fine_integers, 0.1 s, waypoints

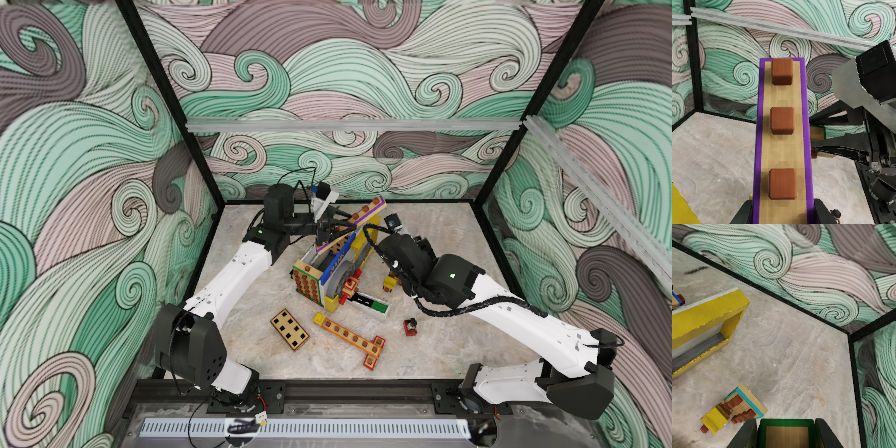R 295 -125 316, 87 -14 -47, 13 -86 49, 32. L 329 23 357, 12 -99 -10, -98 -13 17, 31. Camera -116 52 876, 65 1 -76, 0 -100 -1
29493,-12454,31565,23546,5154,13529,3232,32915,2284,35721,14470,-10767,11181,3121

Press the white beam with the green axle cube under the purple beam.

30215,-15410,28756,25103,3609,14415,0,32928,2279,35824,14459,-10743,11172,0
